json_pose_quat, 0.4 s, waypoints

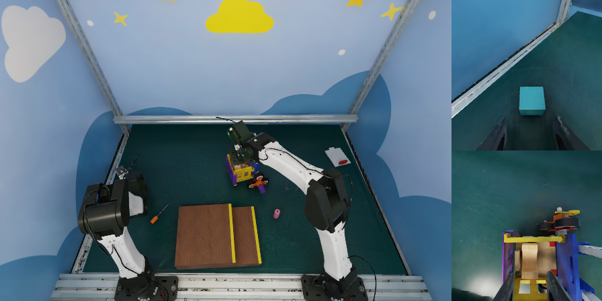R 439 -7 149, 50 15 -85, 27 -96 -1, 36. L 387 460 33, 66 57 -49, 65 -76 1, 48. Camera -126 36 892, 63 1 -78, 0 -100 -1
{"right": {"position": [0.439, -0.007, 0.149], "rotation": [0.043, -0.953, -0.132, -0.270], "gripper": 0.036}, "left": {"position": [0.387, 0.460, 0.033], "rotation": [0.174, -0.808, -0.302, -0.476], "gripper": 0.048}}

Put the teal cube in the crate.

{"right": {"rotation": [0.043, -0.953, -0.132, -0.269]}, "left": {"position": [0.410, 0.474, 0.014], "rotation": [0.170, -0.814, -0.293, -0.472], "gripper": 0.047}}
